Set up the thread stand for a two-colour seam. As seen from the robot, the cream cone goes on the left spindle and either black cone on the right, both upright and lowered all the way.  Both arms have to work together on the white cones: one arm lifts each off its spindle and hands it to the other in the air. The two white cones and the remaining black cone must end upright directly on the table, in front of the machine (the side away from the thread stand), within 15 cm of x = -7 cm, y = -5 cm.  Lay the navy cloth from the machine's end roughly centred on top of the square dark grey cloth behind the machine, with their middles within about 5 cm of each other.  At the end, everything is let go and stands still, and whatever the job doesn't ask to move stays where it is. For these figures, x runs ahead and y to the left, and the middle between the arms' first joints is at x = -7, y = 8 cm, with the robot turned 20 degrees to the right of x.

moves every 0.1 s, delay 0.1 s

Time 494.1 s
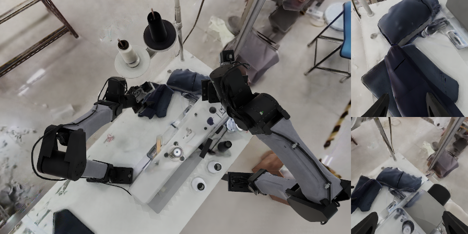C575 R535649320493571570600500510089 L469710328565568534544502410053

L504520488496530499500
L503523483495523499500
L501525482494517499500
L500526481494512499500
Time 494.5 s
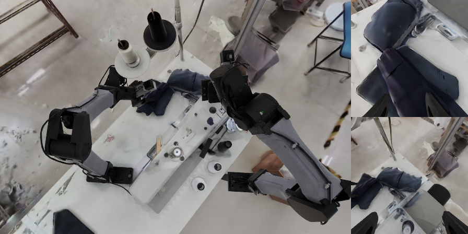C575 R535649320493571570600500510089 L471711330571568519521505402052

L499525483493509499500
L497527483492506499500
L497530483492504500500
L496532483492503500500
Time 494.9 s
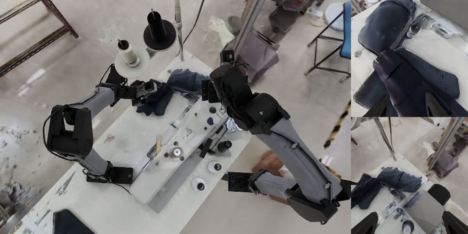C575 R535649320493571570600500510089 L471712330573567515514507401052

L496533483492503501500
L495532483492502501500
L495532484492502502500
L494531484492502502500
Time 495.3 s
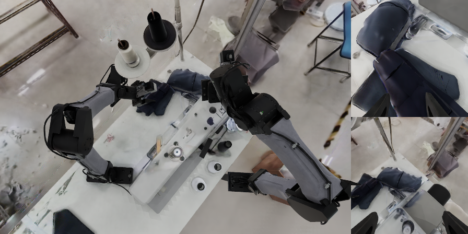C575 R535649320493571570600500510089 L472712330574565514513506401052

L494531484492502503500
L494531484492502503500
L493531484492501503500
L493530484492501503500
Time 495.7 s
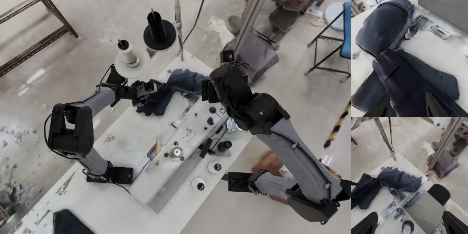C575 R535649320493571570600500510089 L472712330575565513513506401052

L493530484492501503500
L493531484492501503500
L493530484492501503500
L495525488493501503500
L497520492495501502500
L498515494495501502500
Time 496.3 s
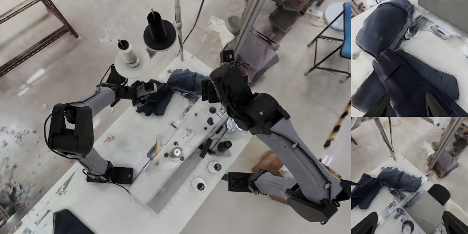C575 R535649320493571570600500510089 L472712330575565513513506401052

L499511496496501502500
L498506497496500502500
L498502496495500501500
L498497494494501498500
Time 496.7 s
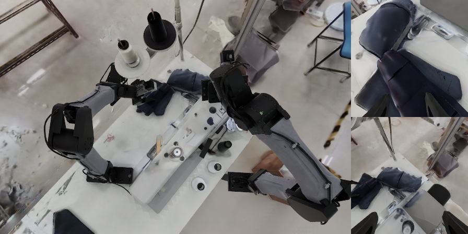C575 R535649320493571570600500510089 L472711331573566514513507401052

L499493492494501495500
L500488490494502492500
L501483489495501489500
L503482490496499488500
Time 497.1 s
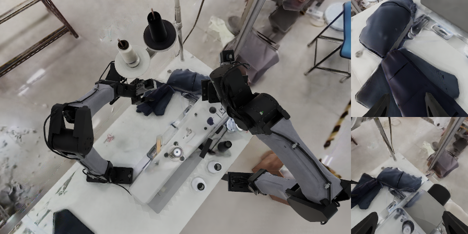C575 R535649320493571570600500510089 L471710331573567513514504401052

L505483491498497488500
L507488491497495488504
L507494491497494489500
L508495495498493489505
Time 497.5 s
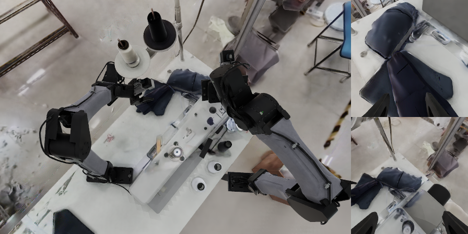C575 R535649320493571570600500510089 L470707330575565516519502402054

L508494496500493490500
L507493498501493490500
L507494500501493491500
L508495500501493492505
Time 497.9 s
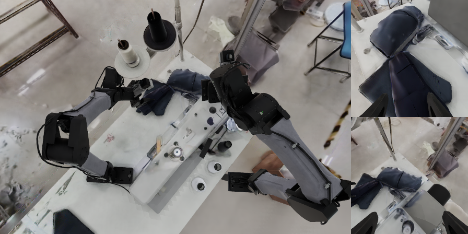C575 R535649320493571570600500510089 L470706330576561523530500404057

L509496500502493493505
L508496500502493494506
L508496501502492494500
L507496502502492495500
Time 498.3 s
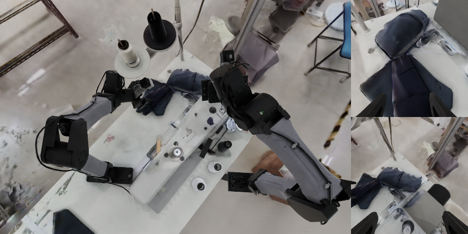C575 R535649320493571570600500510089 L471706330575559529537499407064

L507497501502492495500
L506496501503491495505
L506496501503491495505
L506496502503491495506
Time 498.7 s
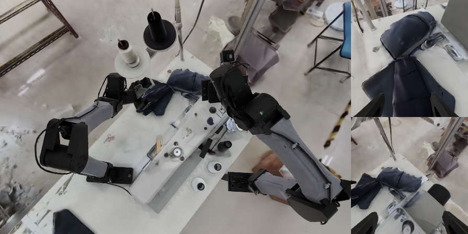C575 R535649320493571570600500510089 L472707331572559537547499412069

L507496504503491495500
L506496504503490495505
L506496503503490496500
L506496503503490496505
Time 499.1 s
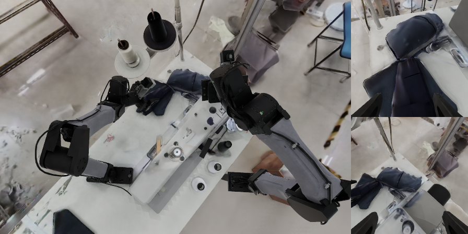C575 R535649320493571570600500510089 L473707332569559543554499416075

L506495504504489496500
L506496504504489496505
L505496504503489496500
L505495506504488496505
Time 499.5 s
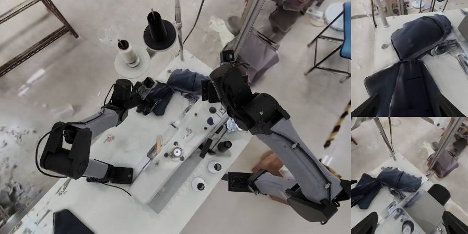C575 R535649320493571570600500510089 L475708333562559551564499423081

L505495506504488497500
L506496505504487497505
L505496506503487497500
L504496505503488497500
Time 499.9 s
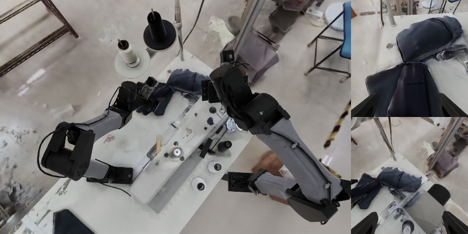C575 R535649320493571570600500510089 L477708334555560558573500431087

L502497505503489497500
L502496504503493496500
L502496503504496496500
L502496502504498496500
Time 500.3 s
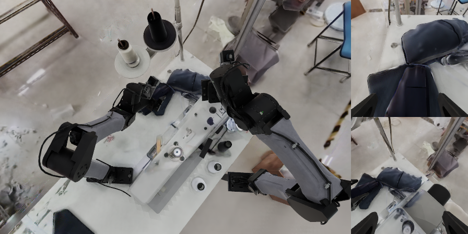C575 R535649320493571570600500510089 L477708335550560562578500437087

L503496501504499496500
L504497499503500496500
L504498499503501496500
L504497499503501497500
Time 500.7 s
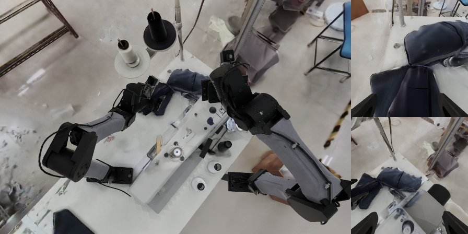C575 R535649320493571570600500510089 L476708335549559564579500439087

L504496501503501497500
L503496501502501498500
L502498501
hold
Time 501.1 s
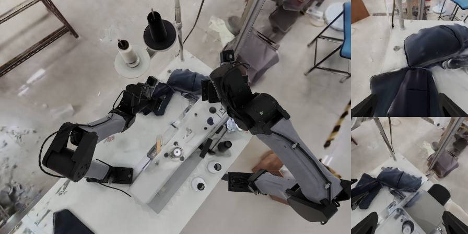C575 R535649320493571570600500510089 L477707336550556566579501439087

L501502499
L501502499
L500503499
L500503498
L501503498
L500503499
L500503499
L500503499
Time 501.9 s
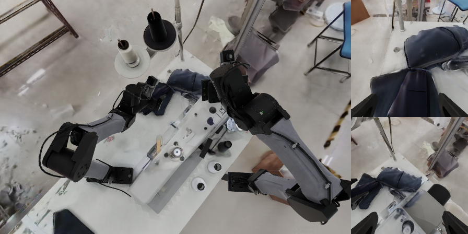C575 R535649320493571570600500510089 L477707336550556566579500439087

L500502499
L499502499
L499502499
L499502499
L499502500
L499502499
L500504499499502501500
L500506499498505502500
L500508498497507503500
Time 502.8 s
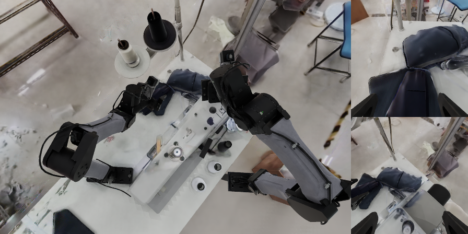C575 R535649320493571570600500510089 L478707335552556565578499438087

L501509498497509504500
L501508500497509505500
L502506502497510506500
L503506503497509506500
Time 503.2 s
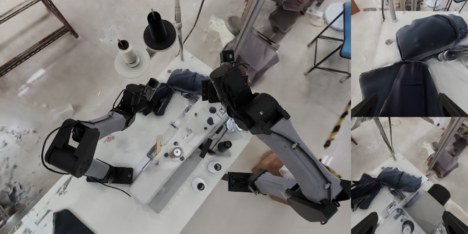C575 R535649320493571570600500510089 L478712333554561558574498433087

L502507502497509506500
L501511501496508507500
L500512501495507508500
L500507501496505506500
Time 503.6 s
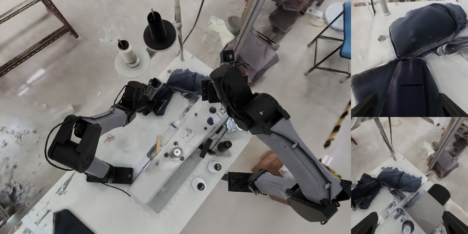C575 R535649320493571570600500510089 L478715333555566551569499428087

L499506501497504506500
L499506501497504505500
L499508502497503506500
L499506502497503505500
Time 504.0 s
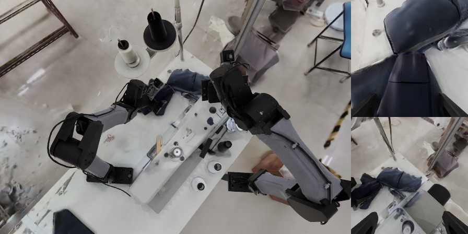C575 R535649320493571570600500510089 L479718333553570547567499426087

L499507501497502505500
L499509501496502506500
L498510500496502506500
L497509499496501506500
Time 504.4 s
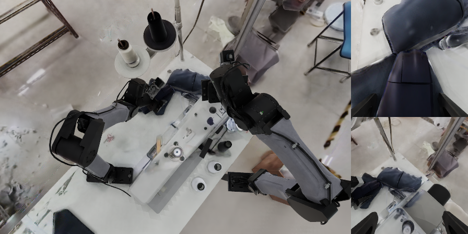C575 R535649320493571570600500510090 L479719334553572546566499425087

L495508498497501505500
L495508498497501505500
L495508498497500505500
L496508497497500504500
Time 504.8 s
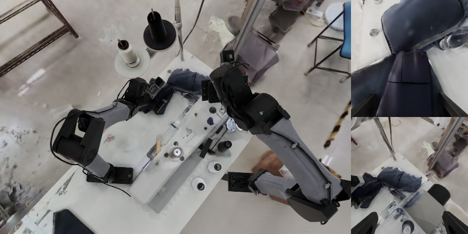C575 R535649320493571570600500510090 L479719334552573545566499425087

L495508497497500504500
L494507497497499504500
L495507497497499503500
L496507497498499502500
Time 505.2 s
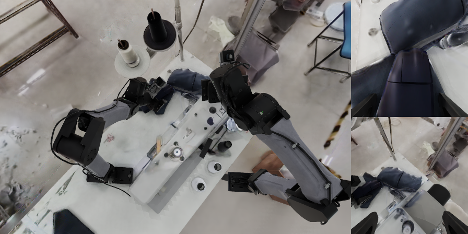C575 R535649320493571570600500510090 L479719334552574544565500424087

L497506497
L497505498
L497505498
L497505498
L498504498
L498505498
L498505498
L499505495498497502500
L501505493498496502500
L502505491498494503500
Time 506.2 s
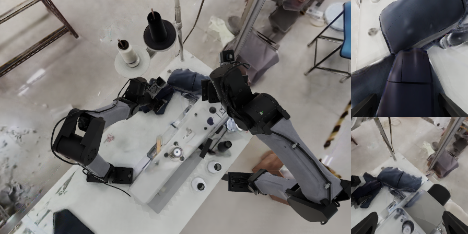C575 R535649320493571570600500510090 L479719334550574544565501424087

L503504488497492502500
L504504486496491501500
L505504484495491500500
L505504483495491500500
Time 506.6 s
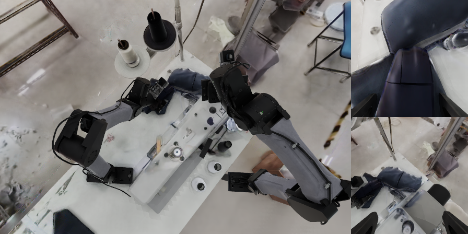C575 R535649320493571570600500510090 L480720335545576548569505428087

L505504482494492500500
L504504481494492500500
L504504480494492500500
L504504480493492500500
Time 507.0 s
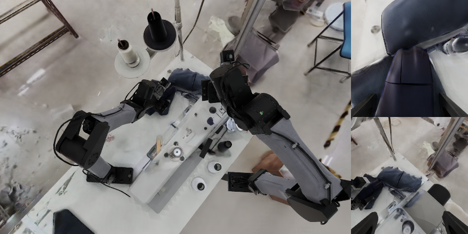C575 R535649320493571570600500510090 L482720334540576551574505433087

L503504479493492500500
L503504480493492500500
L503504480493492500500
L503504480493492500500
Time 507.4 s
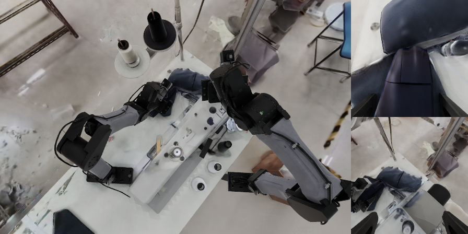C575 R535649320493571570600500510090 L484720332535577553579505439087

L503504481492492500500
L504504481492492500500
L504504481492492500500
L504504481492492500500
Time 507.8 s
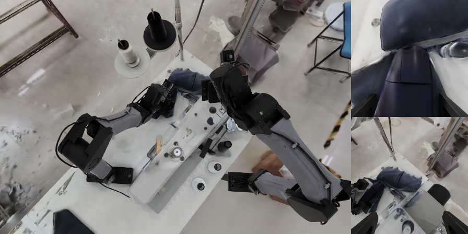C575 R535649320493571570600500510090 L485720331531578554583505445087

L504504482492491500500
L504504483492491500500
L505504483492491500500
L505504484492491500500
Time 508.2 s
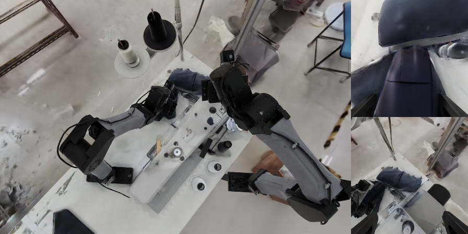C575 R535649320493571570600500510090 L486720328526580554587505451087

L505504486493491500500
L505504488493490500500
L506504488494490499500
L507504488494490499500
